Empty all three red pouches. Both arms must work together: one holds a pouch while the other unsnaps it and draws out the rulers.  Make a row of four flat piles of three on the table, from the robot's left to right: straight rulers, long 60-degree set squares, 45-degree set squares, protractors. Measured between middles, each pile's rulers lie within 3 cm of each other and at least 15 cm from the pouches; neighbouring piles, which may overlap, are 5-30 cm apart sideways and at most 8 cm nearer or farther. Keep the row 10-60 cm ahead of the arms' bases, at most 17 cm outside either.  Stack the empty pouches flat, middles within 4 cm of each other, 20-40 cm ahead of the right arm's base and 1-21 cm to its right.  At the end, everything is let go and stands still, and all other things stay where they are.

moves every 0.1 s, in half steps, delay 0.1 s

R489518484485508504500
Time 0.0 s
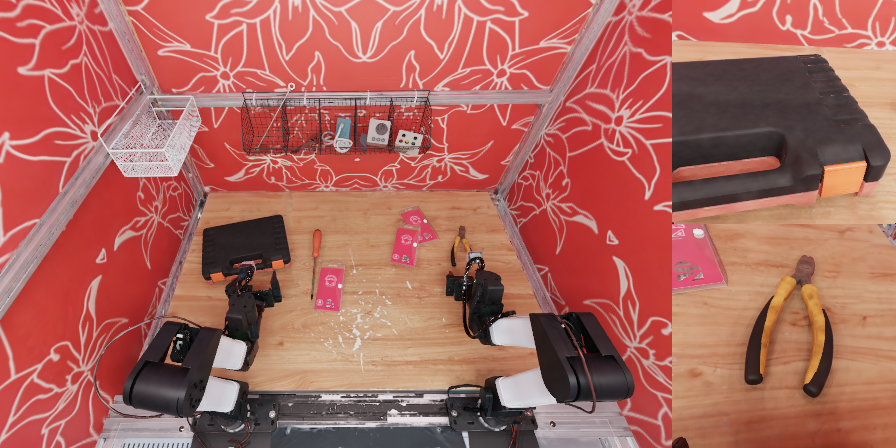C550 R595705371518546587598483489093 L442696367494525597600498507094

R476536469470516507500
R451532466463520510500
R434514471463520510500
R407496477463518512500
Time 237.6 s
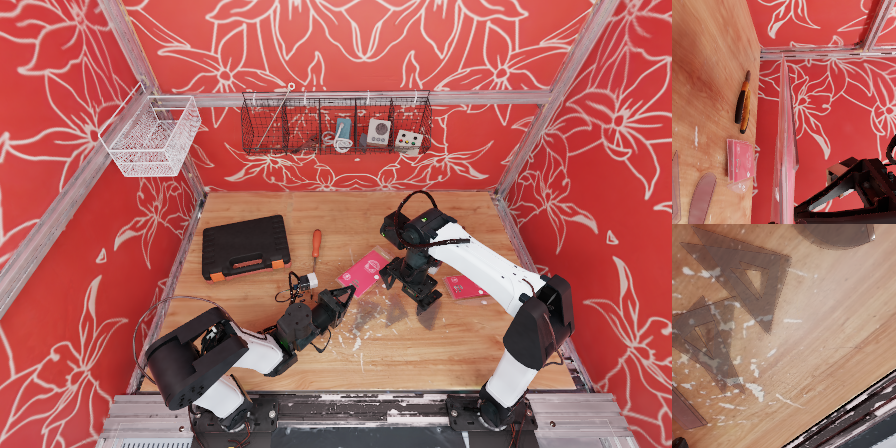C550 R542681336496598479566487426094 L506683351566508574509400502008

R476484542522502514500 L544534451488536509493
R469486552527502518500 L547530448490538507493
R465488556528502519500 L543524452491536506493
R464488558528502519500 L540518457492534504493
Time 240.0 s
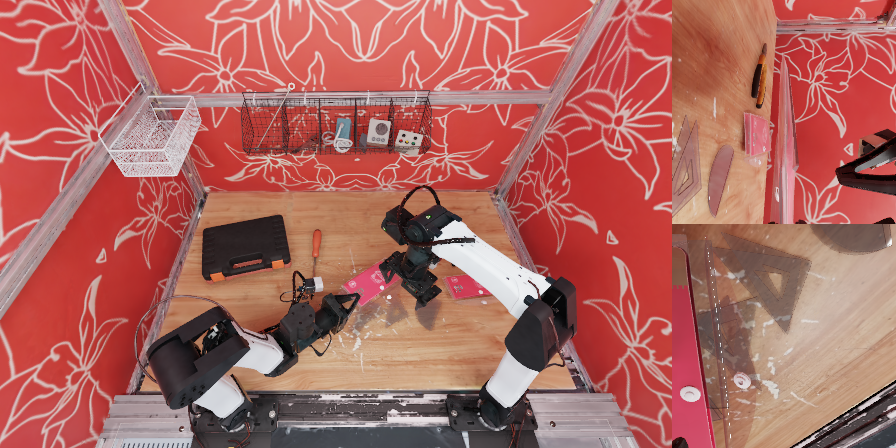C550 R539679341490599490566499424085 L511687345577514562513401506008

R454470558552508537460 L501500498
R450450560570508547464 L504500495502504501500
R451424556582510557473 L501494498504506501500
R444406558593508563490 L495490504507506500500
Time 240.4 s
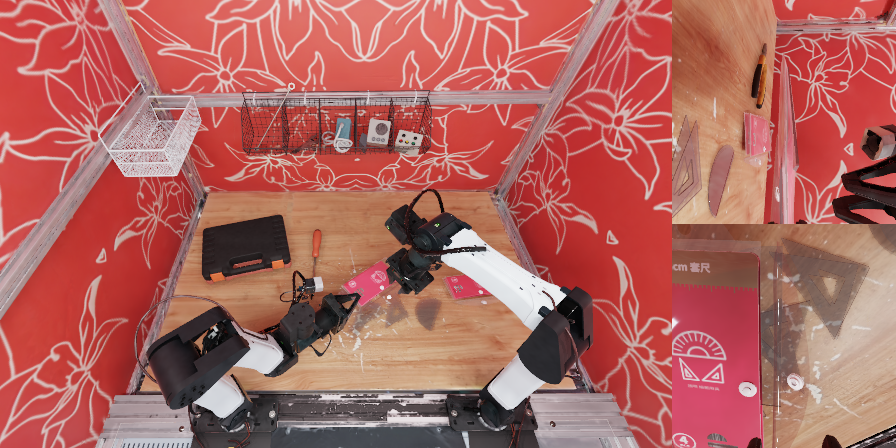C550 R534676347474595514560528425020 L512687345577514562514401505009

R444402558598510566500 L486482512510506500500
R447400558598510569500 L476474522513504500500
R454400551598510569500 L472466524516504499500
R459394544600508570500 L473462522517506498500
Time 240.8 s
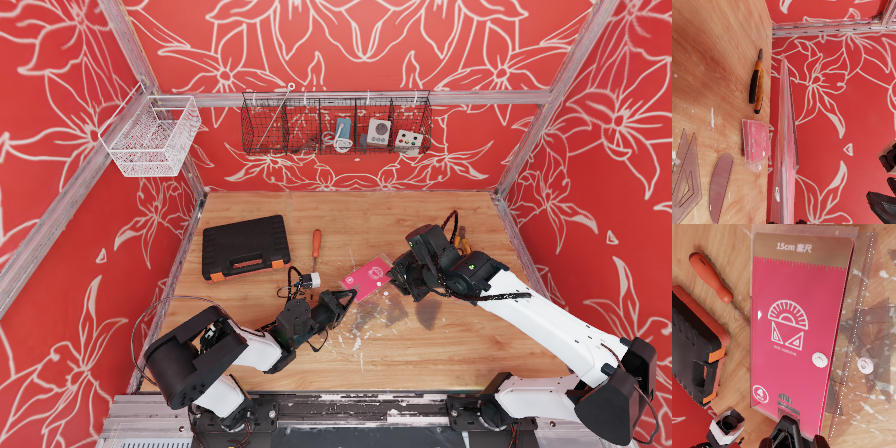C550 R530669350452571551544570443019 L508685348577511563514401500009

R467414530589508562500 L473464522517506498500
R476432519576506555500 L475464524517506498500
R482446514558504543500 L476460522517508498500
R487456510543502532500 L476454522520508497500
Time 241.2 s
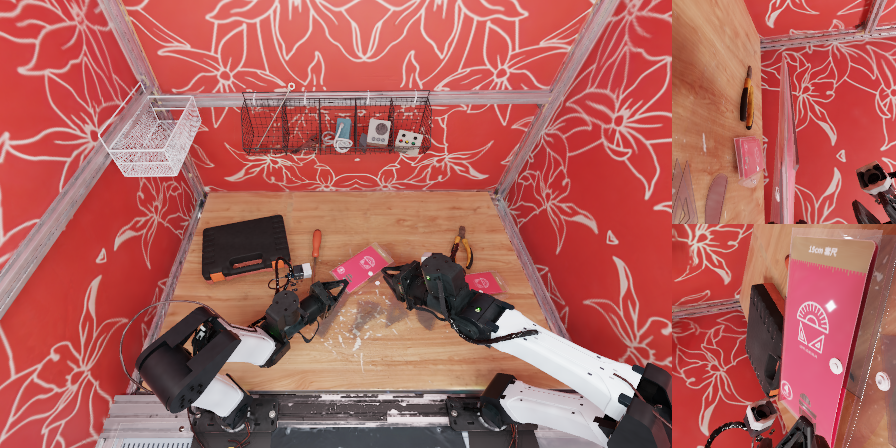C550 R527669351441543569527590467019 L503681353577507563514401494009

R488446509534502525500 L475454524520506497500
R491446506527500520500 L474458525517504498500
R495452504521500516500 L478466523514502498500
R499464502518500513500 L480470520511502498500
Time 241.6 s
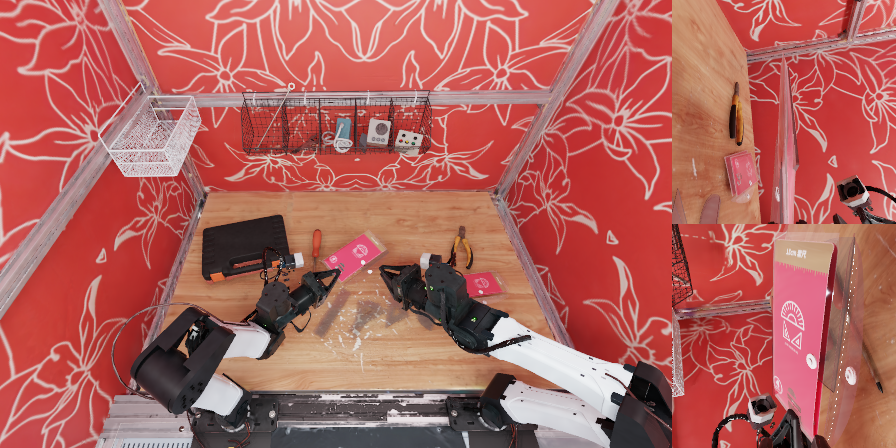C550 R526666352440533572521594474019 L498676359576502565513402487009

R500470500514500511500 L490478510507502498500
R498472499513500510500 L496484502504504498500
R498474499512500507500 L500488497
R497478500511498506500 L498488499
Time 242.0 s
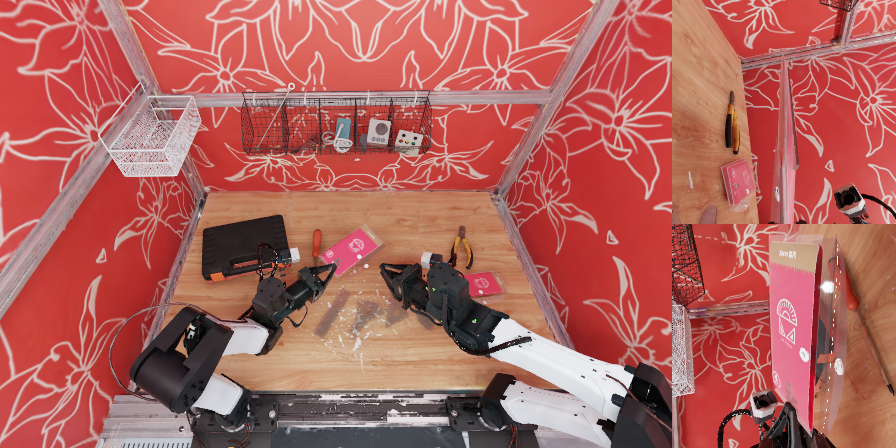C550 R526664352439529574518596477019 L497675360577501564513402485009

R497486500508498503500 L497488500
R499494502 L497488500
R500500500 L500490500
L500494500
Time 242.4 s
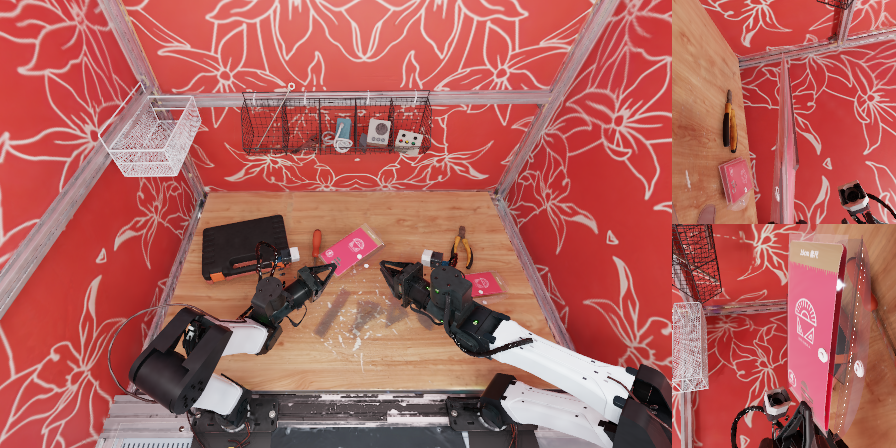C550 R526662352438525575516597481019 L496674360577499564512402484009

R501504498
hold
hold
hold
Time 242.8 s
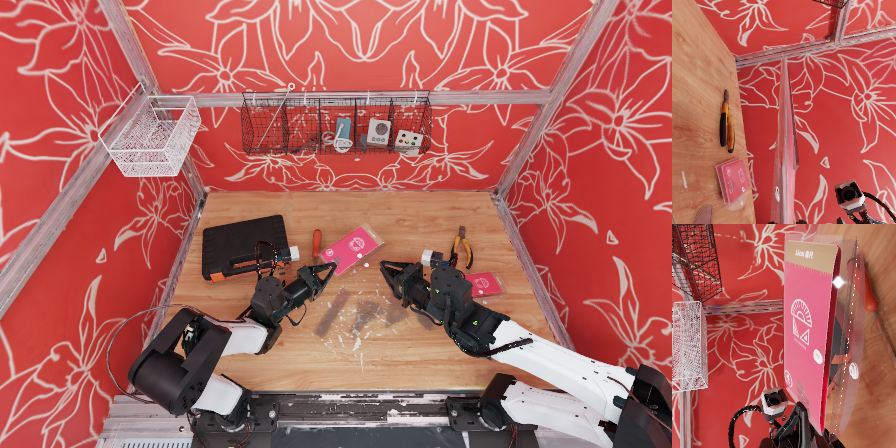C550 R526662352438525574516597481019 L496673360577499563512402484009

R490474510513498512500
R480444523529496524500
R480480547529498522500
R482526567522502517500
R490552560511504508500
